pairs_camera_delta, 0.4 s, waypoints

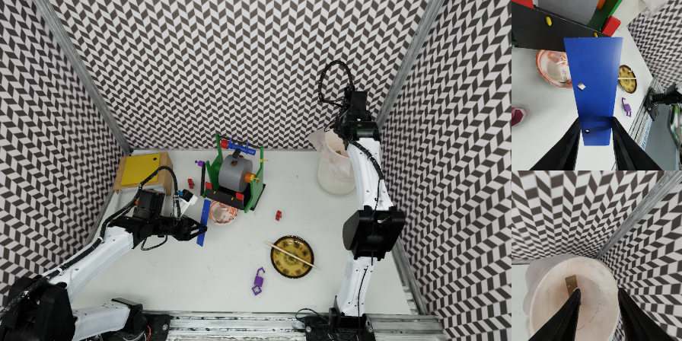R 338 -163 837, 45 -26 86, 87 -10 -48, 50. L -182 187 818, 75 19 64, 64 8 -77, 41. Camera 887, -1 -63 -78

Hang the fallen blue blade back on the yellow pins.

R: position x=+0 y=+0 z=+0 rotation rx=-0.1 ry=+0.2 rz=-0.2 grip=+1 | L: position x=+1 y=-3 z=-5 rotation rx=+1.5 ry=+1.6 rz=-0.9 grip=-3
